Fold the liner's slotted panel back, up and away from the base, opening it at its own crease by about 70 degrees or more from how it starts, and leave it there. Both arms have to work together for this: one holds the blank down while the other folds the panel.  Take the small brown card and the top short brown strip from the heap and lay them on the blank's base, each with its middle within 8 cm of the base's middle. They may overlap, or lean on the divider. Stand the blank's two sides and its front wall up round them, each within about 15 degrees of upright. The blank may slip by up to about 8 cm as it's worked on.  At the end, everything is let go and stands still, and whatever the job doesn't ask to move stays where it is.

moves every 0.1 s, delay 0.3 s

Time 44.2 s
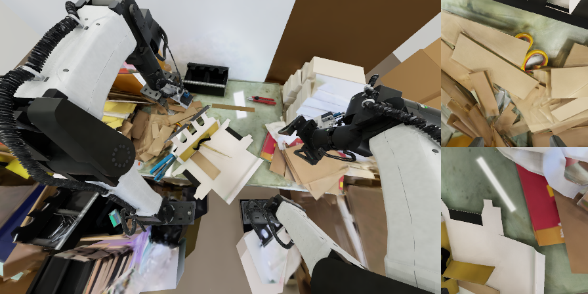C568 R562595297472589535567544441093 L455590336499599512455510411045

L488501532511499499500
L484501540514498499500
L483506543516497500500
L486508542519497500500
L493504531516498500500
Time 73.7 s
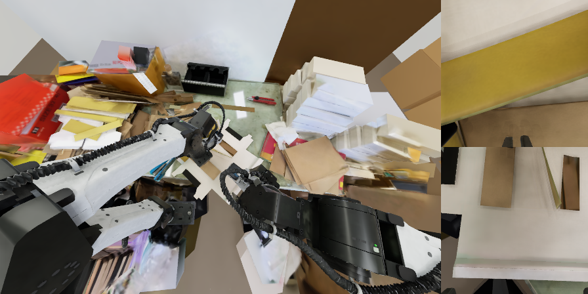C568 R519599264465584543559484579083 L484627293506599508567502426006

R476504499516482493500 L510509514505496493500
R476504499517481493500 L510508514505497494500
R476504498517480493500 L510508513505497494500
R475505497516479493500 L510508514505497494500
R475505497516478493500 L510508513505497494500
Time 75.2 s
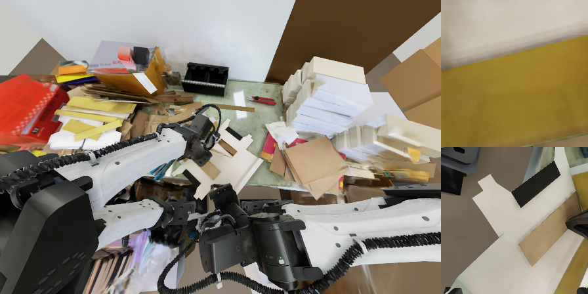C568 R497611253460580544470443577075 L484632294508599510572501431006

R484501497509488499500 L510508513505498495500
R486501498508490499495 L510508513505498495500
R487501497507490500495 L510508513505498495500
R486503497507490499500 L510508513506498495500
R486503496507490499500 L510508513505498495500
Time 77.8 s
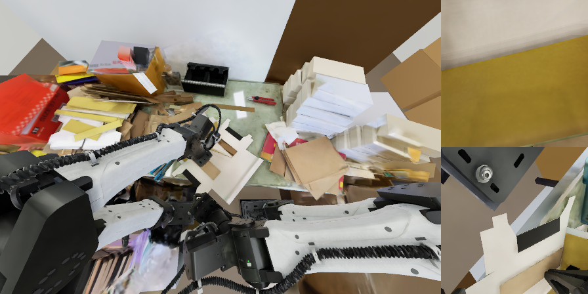C568 R487617250455578543440437550071 L484632294508599510572501431006

R470522512497501506500 L510508513505498495500
R471514511496500507500 L510508513505498495500
R474509510496498506500 L510508513505498495500
R481493504496497505500 L510508513505498495500
R487481501496497504500 L510508513505498495500
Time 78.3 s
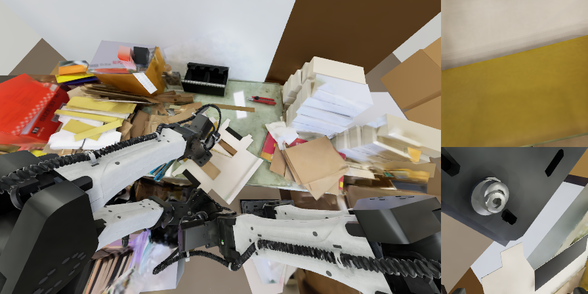C568 R481630255459578547440438551071 L484632294508599510572501431006

R494472499496498503489 L510508513505498495500
R497464501496499504489 L510508513505498495500
R502463505496499504489 L510508513505498495500
R505464509497500503494 L510508513505498495500
R508468512497499503492 L510508513505498495500
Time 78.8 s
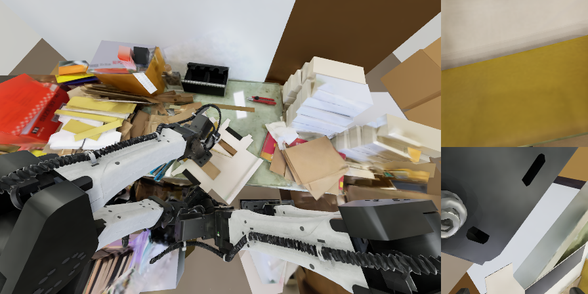C568 R479629257457578546440437550061 L484632294508599510572501431006

R509471513497499502494 L510508513505498495500
R508478511497499502485 L510508513505498495500
R507485507497498501487 L510508513505498495500
R505490503497498501494 L510508513505498495500
R506492502496498501500 L510508513505498495500
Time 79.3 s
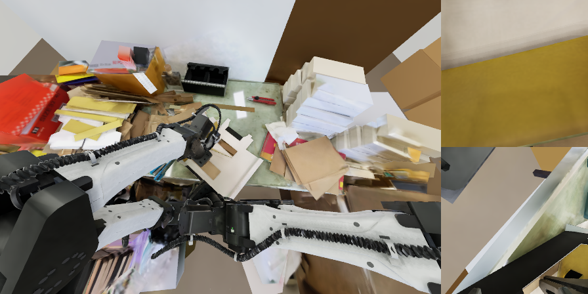C568 R484620263456577546443436551045 L484632294508599510572501431006

R508494502496498500500 L510508513505498495500
R509496503496498500500 L510508513505498495500
R508499500496498499500 L510508513505498495500
R507501498496498499500 L510508513505498495500
R505502497496498499500 L510508513505498495500
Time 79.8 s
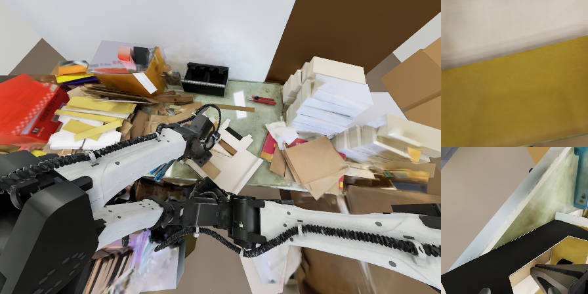C568 R485617265454576547443435551038 L484632294508599510572501431006

R505501497496498499500 L510508513505498495500
R505501497496499499500 L510508513505498495500
R504501497496499499500 L510508513505498495500
R504500498497499500500 L510508513505498495500
R502500498 L510508513505498495500
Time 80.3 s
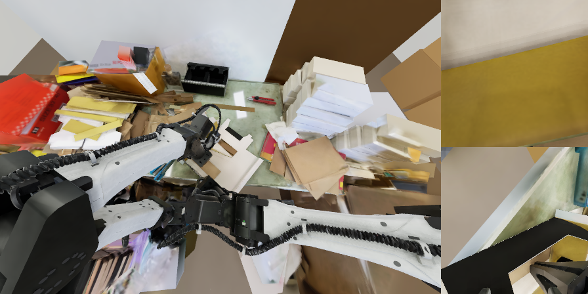C568 R486617265454576546443435550038 L484632294508599510572501431006

L510508513505498495500
L510508513505498495500
L510508513505498495500
L510508513505498495500
L510508513505498495500
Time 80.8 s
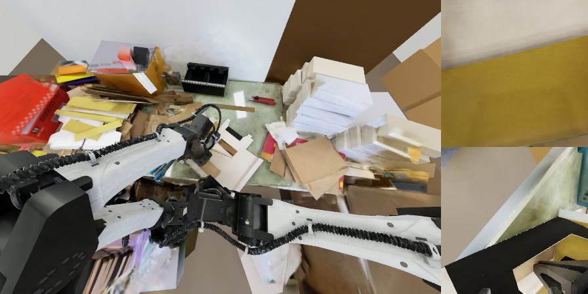C568 R487617265454577543442437552038 L484632294508599510572501431006

R503486489 L510508513505498495500
R506471477 L510508513505498495500
R514457475499503501500 L510508513505498495500
R519445483499507504500 L510508513505498495500
R524459497495516505500 L510508513505498495500
R525476504492521504500 L510508513505498495500
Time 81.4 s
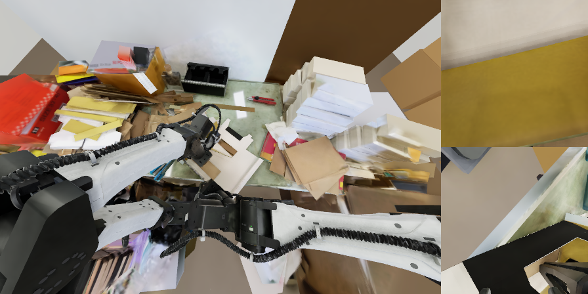C568 R488612258453579540439439550038 L484632294508599510572501431006

R523489508490524504500 L510508513505498495500
R520489509489526507500 L510508513505498495500
R517486509488526510500 L510508513505498495500
R516484511487527512500 L510508513505498495500
R515485510486526512500 L510508513505498495500
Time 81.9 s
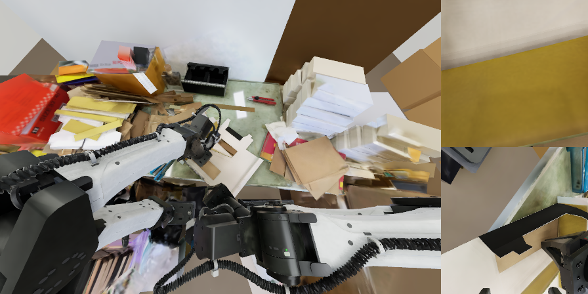C568 R497604256457581540452442566038 L484632294508599510572501431006

R514486507485525512500 L510508513505498495500
R513486505485524512500 L510508513505498495500
R513487505484524513500 L510508513505498495500
R513487505484523513500 L510508513505498495500
R513488505484523513500 L510508513505498495500
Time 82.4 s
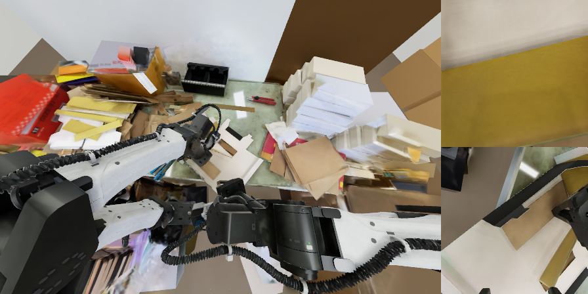C568 R504602260461583540482450585038 L484632294508599510572501431006

R512489503485522512500 L510508513505498495500
R512490503485522512500 L510508513505498495500
R511490503485522512500 L510508513505498495500
R511491503485522512500 L510508513505498495500
R511492502485521512500 L510508513505498495500
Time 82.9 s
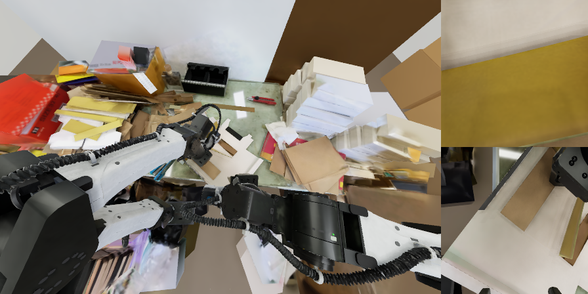C568 R510602263462585537511464593038 L484632294508599510572501431006

R510493502485521513500 L510508513505498495500
R509494501485521513500 L510508513505498495500
R508496500485520512500 L510508513505498495500
R508498499484519512500 L510508513505498495500
R508500500484519511500 L510508513505498495500
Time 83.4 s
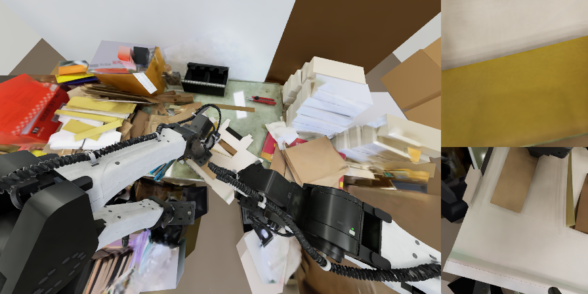C568 R518601266462586534545485588038 L484632294508599510572501431006

R507501499485519512500 L510508513505498495500
R506502498485518512500 L510508513505498495500
R506504497484518512500 L510508513505498495500
R507506497484518511500 L510508513505498495500
R506507497484517512500 L510508513505498495500
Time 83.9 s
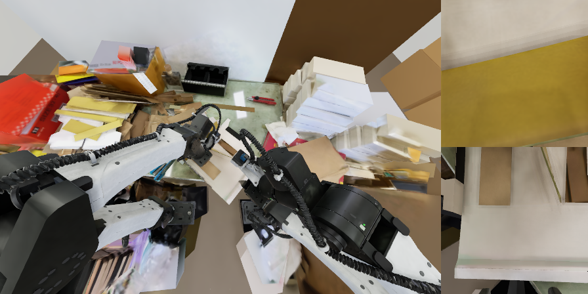C568 R523602268460586531569506572038 L484632294508599510572501431006

R505508497484517512500 L510508513505498495500
R505508497484517512500 L510508513505498495500
R504508497483516512500 L510508513505498495500
R504508498483516512500 L510508513505498495500
R504509498483516512500 L510508513505498495500
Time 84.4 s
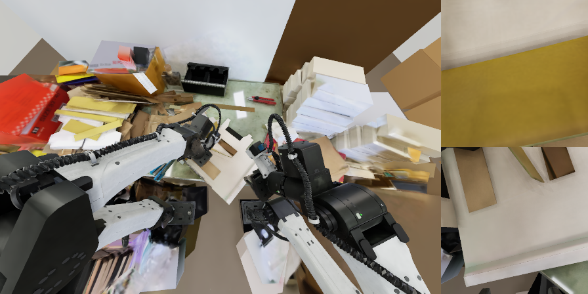C568 R529604270458586529585526546038 L484632294508599510572501431006

R504509497484515512505 L510508513505498495500
R504508498484515512505 L510508513505498495500
R504508498484515512500 L510508513505498495500
R504507498485516512500 L510508513505498495500
R503507498486515512500 L510508513505498495500
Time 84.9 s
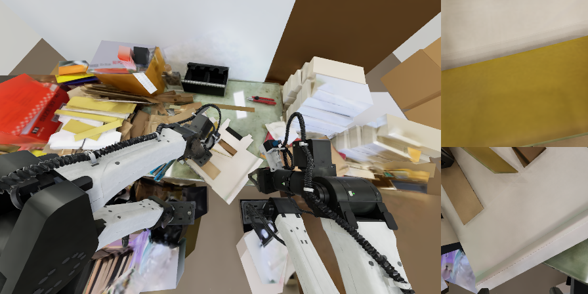C568 R534608271455586526589542515043 L484632294508599510572501431006

R502506498487513511500 L510508513505498495500
R500505498488511511500 L510508513505498495500
R500504497489511510500 L510508512505498495500
R500503497489512510500 L510508513505498495500
R500503497489512510500 L510508513505498495500
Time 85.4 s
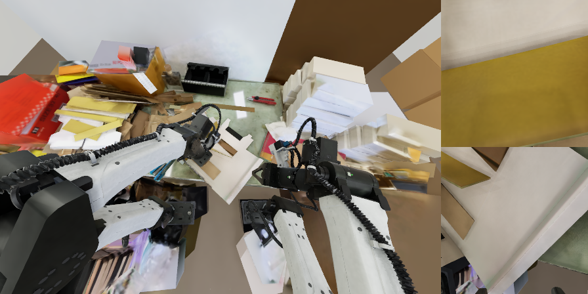C568 R538611273452585524585551490043 L484632294508599510572501431006

R499503497489510509500 L510508513505498495500
R496501496491506508500 L510508513505498495500
R494500496494503506500 L510508513505498495500
R494499496496502506500 L510508513505498495500
R494498496496502505500 L510508513505498495500
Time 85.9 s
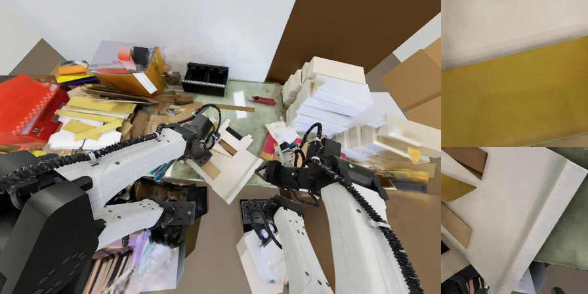C568 R540613273450584523580554476043 L484632294508599510572501431006

R494498496496502505500 L510508513505498495500
R494498496496502505500 L510508512505498495500
R495499496496501504500 L510508512505498495500
R496499497497501503500 L510508513505498495500
R498500498 L510508512505498495500
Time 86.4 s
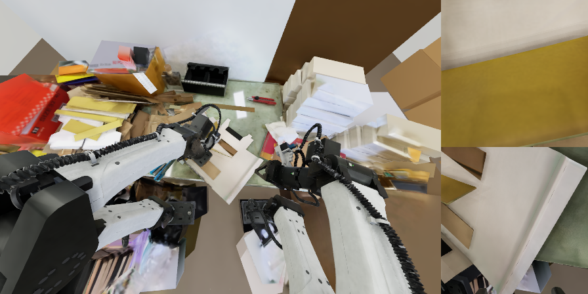C568 R540613273449583523578556473043 L484632294508599510572501431006

L510508512505498495500
L510508513505498495500
L510508513505498495500
L510508512505498495500
R499515501 L510508512505498495500
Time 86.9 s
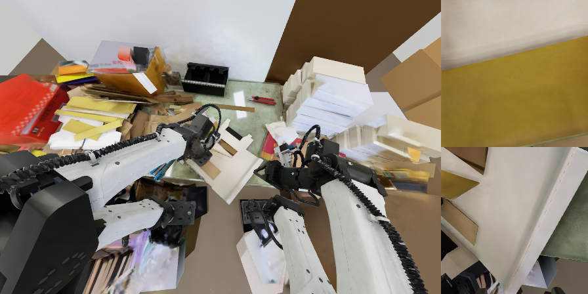C568 R539613272447582521576557471043 L484632294508599510572501431006

R499530501 L510508512505498495500
R500534504 L510508512505498495500
R502527511504499498500 L510508513505498495500
R503520516507499497500 L510508512505498495500
R502518517508499497500 L510508512505498495500
R501517516507499497500 L510508512505498495500
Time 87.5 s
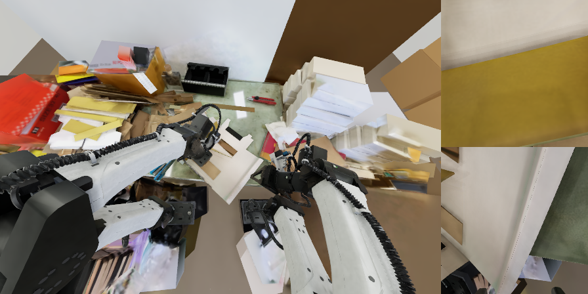C568 R537621269444581516574558466043 L484632294508599510572501431006

R496511520507499497500 L510508513505498495500
R492505523506500497500 L510508512505498495500
R491496524506501498500 L510508512505498495500
R494490523506503498500 L510508512505498495500
R494480524506503498500 L510508512505498495500
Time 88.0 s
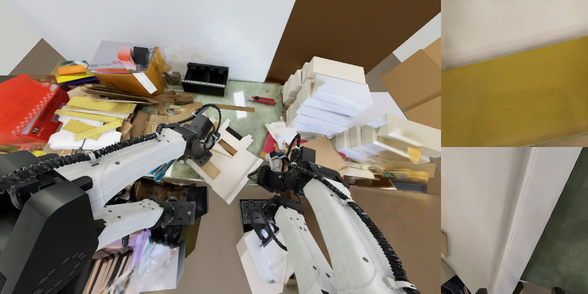C568 R535628272445582516576557469043 L484632294508599510572501431006

R492471527506502498500 L510508512505498495500
R489463532507502497500 L510508512505498495500
R487462531507502497500 L510508512505498495500
R483468531505503497500 L510508512505498495500
R482473532504504497500 L510508512505498495500
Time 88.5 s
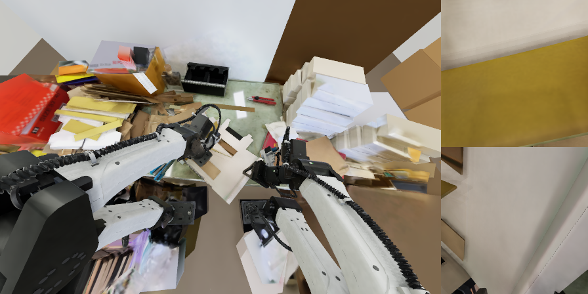C568 R530622276444581515575558469043 L484632294508599510572501431006

R482481534504505497500 L510508512505498495500
R484485537506505497500 L510508512505498495500
R486487538509505497500 L510508512505498495500
R491486534511504497500 L510508512505498495500
R491486534512503498500 L510508512505498495500
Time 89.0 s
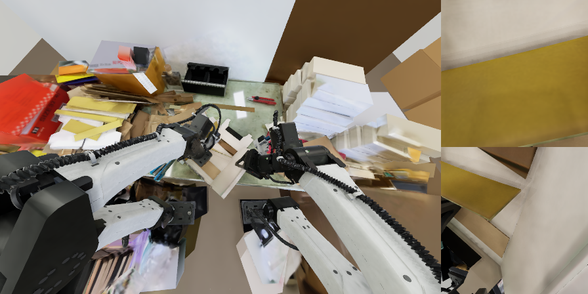C568 R521615281444582510576556467043 L484632294508599510572501431006

R492488533512503498500 L510508512505498495500
R491489533512502498500 L510508512505498495500
R491488532512502498500 L510508512505498495500
R491487532513502498500 L510508512505498495500
R491487532513501498500 L510508512505498495500
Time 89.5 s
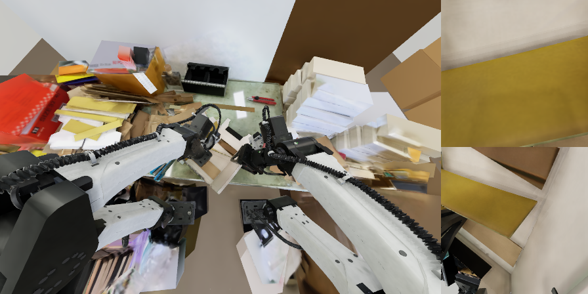C568 R518615284445583510576555465043 L484632295508599510572501431006

R491487532513501499500 L510508512505498495500
R492487531513501499500 L510508512505498495500
R494487530513502500500 L510508512505498495500
R494487529513502500500 L510508512505498495500
R495487529513502500500 L510508512505498495500
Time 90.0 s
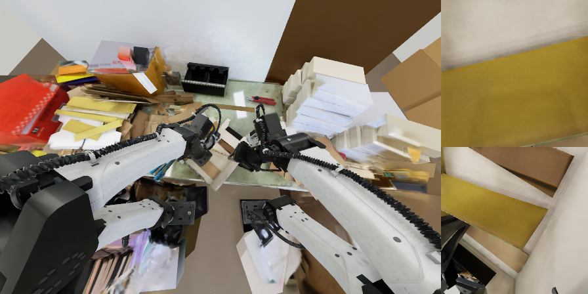C568 R516615286446584509577553465043 L484632295508599510572501431006

R495487529513502500500 L510508512505498495500
R495487529513502500500 L510508512505498495500
R495487529513502500500 L510508512505498495500
R495487529513502500500 L510508512505498495500
R495487529513502500500 L510508512505498495500
R497492517509501500500 L510508512505498495500
R499496508505500499500 L510508512505498495500
R500499500502500498500 L510508512505498495500
L510508512505498495500
R500499500508500494500 L510508512505498495500
R499498501514500489500 L510508512505498495500
R500497502520500485500 L510508512505498495500
R504494509524502483500 L510508512505498495500
R504492520520505487500 L510508512505498495500
R502490527516506491500 L510508512505498495500
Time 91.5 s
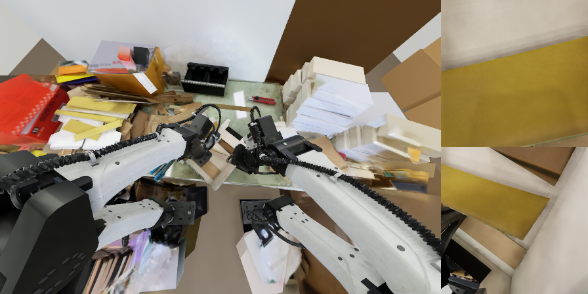C568 R514616283450586509581550469043 L484632295509599510572501431006

R499488531513506495500 L510508512505498495500
R496487529512504497500 L510508512505498495500
R493483530513503500500 L510508512505498495500
R491482530513502500500 L510508512505498495500
R489482530513502501500 L510508512505498495500
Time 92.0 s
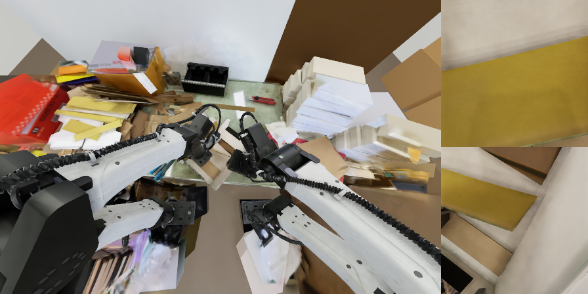C568 R515617282462591516587541472043 L484632295509599510572501431006

R488482531513502501500 L510508512505498495500
R490483529513502501500 L510508512505498495500
R491483527513502501500 L510508512505498495500
R492483526513501501500 L510508512505498495500
R492483526513501501500 L510508512505498495500
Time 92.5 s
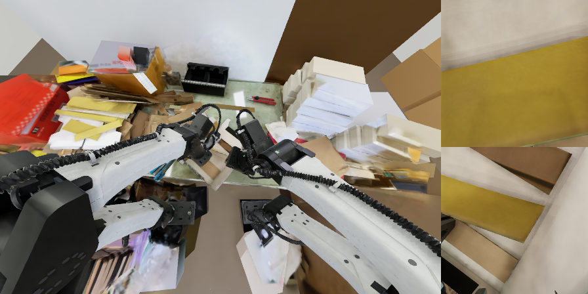C568 R514617284463592516587540471043 L484632295509599510572501431006

R492483526513501501500 L510508512505498495500
R493483525513501501500 L510508512505498495500
R493484523512501501500 L510508512505498495500
R495489518509501501500 L510509512505498495500
R497493512506501501500 L510508511505498495500
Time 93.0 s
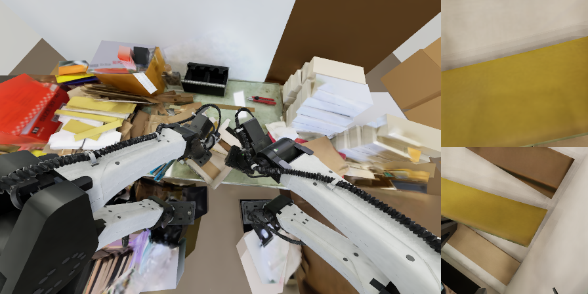C568 R513616286463591518587540472043 L484632295509599510572501431006

R499497506503501501500 L510508511505498495500
R499498503 L510508511504498495500
L510508511505498495500
L510508511504498495500
L510509511504498495500
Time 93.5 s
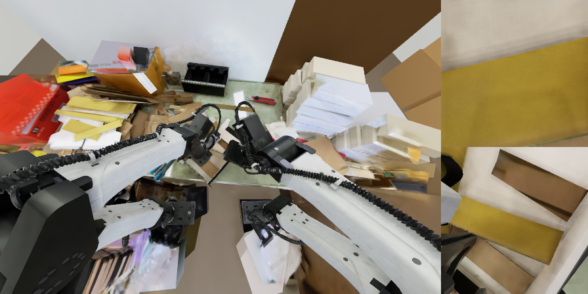C568 R512613291463589526587543475043 L484632295509599510572501431006

L510508511505498495500
R509480492 L510508511505498495500
R518460486 L510508511504498495500
R530452493499501504500 L510508511504498495500
R540460499497502507500 L510508511504498495500
R540487504491501509500 L510508511505498495500
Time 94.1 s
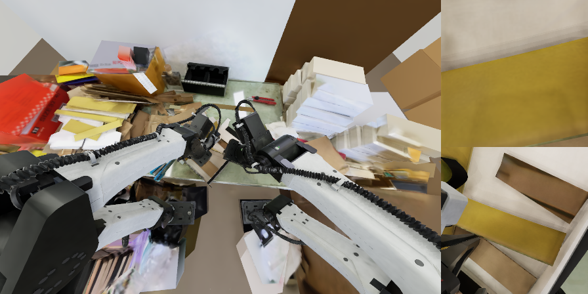C568 R512610292462588528586545475043 L484632295509599510572501431006

R529503505489498511500 L510508511505498495500
R519507510490495514500 L510508511504498495500
R506506503493493513500 L510508511504498495500
R505501508496494515494 L510508511504498495500
R505498513498496516494 L510508511504498495500
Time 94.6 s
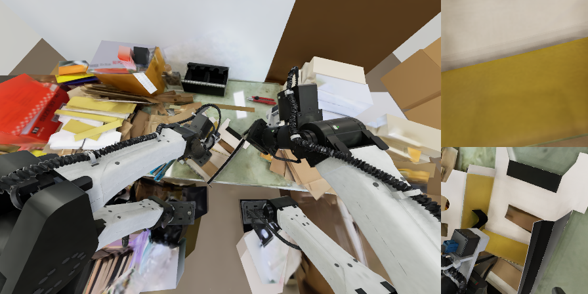C568 R528596301460583537577553465043 L484632295509599511572501431006

R512499524498499518500 L510508511505498495500
R506498516499498515500 L510508511504498495500
R495501520500496513500 L510508511504498495500
R487503525501496511500 L510508511504498495500
R486507533500497510500 L510508511504498495500
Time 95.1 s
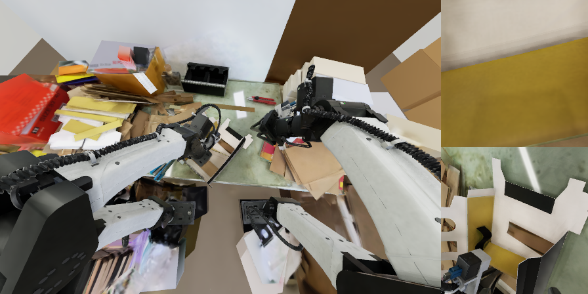C568 R536598310450579535568561460038 L484632295509599511572501431006

R483511535500498509500 L510508511504498495500
R477512535500498508500 L510508511504498495500
R473513535500498507500 L510508511504498495500
R478508523500498506500 L510508511504498495500
R479512521499499505500 L510508511504498495500
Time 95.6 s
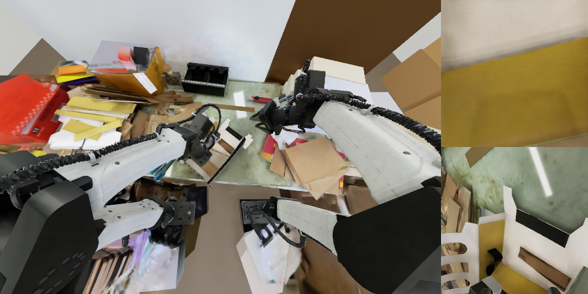C568 R535602325445575536565566461038 L484632295509599511572501431006

R477517521499499505500 L510508511504498495500
R473524525498499504500 L510508511504498495500
R480521517497500503500 L510508511504498495500
R483521512498500502500 L510508511504498495500
R486520509 L510508511504498495500
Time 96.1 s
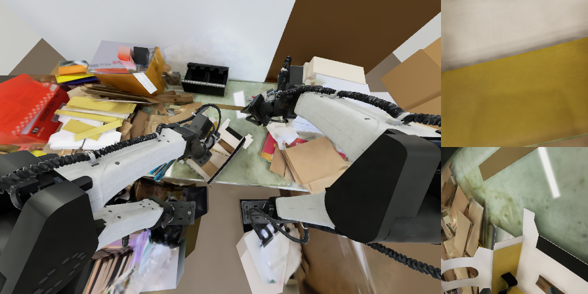C568 R526608336442573536563568463038 L484632295509599511572501431006

R485524508 L510508511504498495500
R485526505497500502500 L510508511504498495500
R490521501497500502500 L510508511504498495500
R494520497497500501500 L510508511504498495500
R496522493496500501500 L510508511504498495500
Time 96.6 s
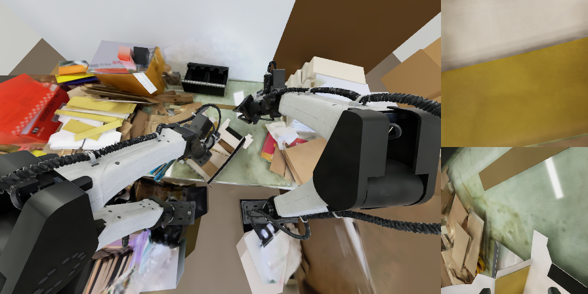C568 R521613341441572537562569463038 L484632295509599511572501431006

R497525490495499501500 L510508511504498495500
R496529487493499501500 L510508511504498495500
R496529486493499501500 L510508511504498495500
R496528486493499501500 L510508511504498495500
R496527486494499501500 L510508511504498495500
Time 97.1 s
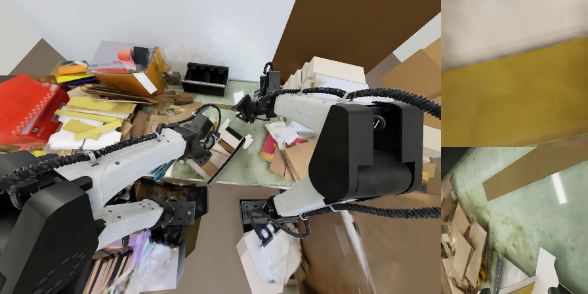C568 R520616345441571540561571465038 L484632295509599511572501431006

R497524486494498500500 L510508511504498495500
R497522485493498500500 L510508511504498495500
R497519485493498500500 L510508511504498495500
R497518485494498501500 L510508511504498495500
R497518486494498501500 L510508511504498495500
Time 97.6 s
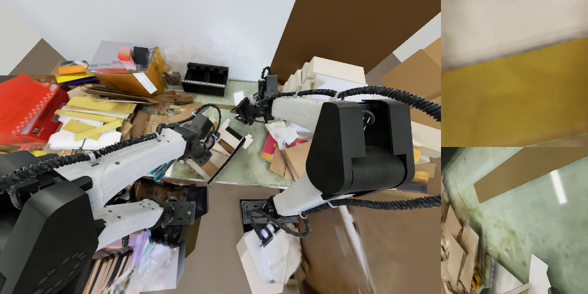C568 R519619345441571540561571464038 L484632295509599511572501431006

R497518485494498501500 L510508511504498495500
R497516486494498501500 L510508511504498495500
R497510490496498501500 L510508511504498495500
R498503495 L510508511504498495500
R498500496 L510508511504498495500
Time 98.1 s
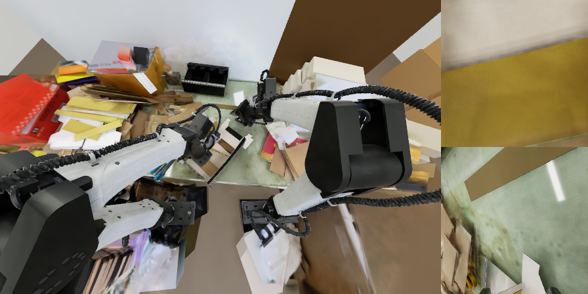C568 R519623342442572537562569462038 L484632295509599511572501431006

R498500496 L510508511504498495500
R498500497 L510508511504498495500
R499500497 L510508511504498495500
L510508511504498495500
L510508511504498495500
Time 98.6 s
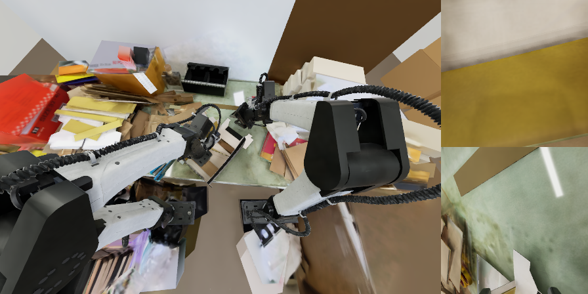C568 R519624342441572536561569462038 L484632295509599511572501431006

L510508511504498495500
L510508511504498495500
R499504500 L510508511504498495500
R497508501 L510508511504498495500
R496512502 L510508511504498495500
R495514504500499500500 L510508511504498495500
R495513507 L510508511504498495500
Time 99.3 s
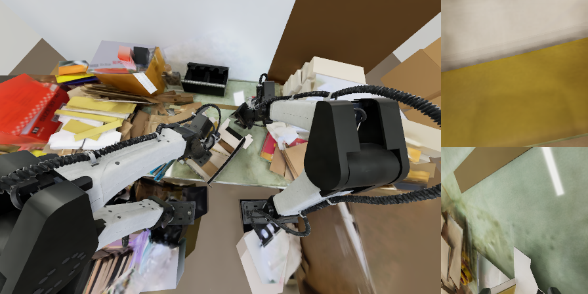C568 R518624341440572535561569462038 L484632295509599511572501431006

R495510510 L510508511504498495500
R495504510504500500500 L510508511504498495500
R497501510504500500500 L510508511504498495500
R494499511503501500500 L510508511504498495500
R490498514503501500500 L510509511504498495500
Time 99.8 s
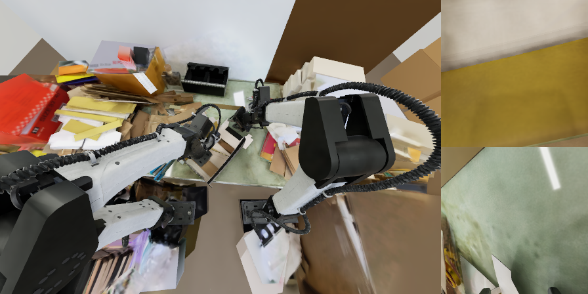C568 R516630340440573531562568461038 L484632295509599511572501431006

R485496516503501500500 L510508511504498495500
R484493518502502500500 L510508511504498495500
R487485515502503499500 L510508511504498495500
R491477512502504499500 L510508511504498495500
R491471507503504499500 L510508511504498495500
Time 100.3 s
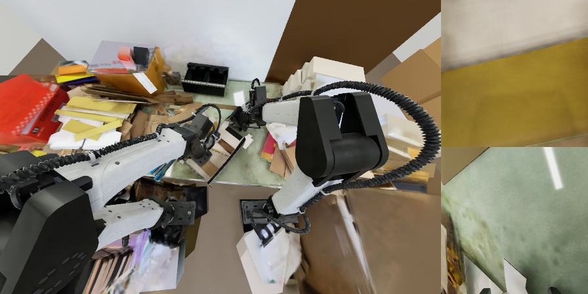C568 R512630341438572530563569464038 L484632295509599511572501431006

R488464503503504500500 L510509511504498495500
R484458497504503501500 L510508511504498495500
R480456492504502502500 L510508511504498495500
R481463492504502502500 L510508511504498495500
R487473494503503502500 L510508510504498496500
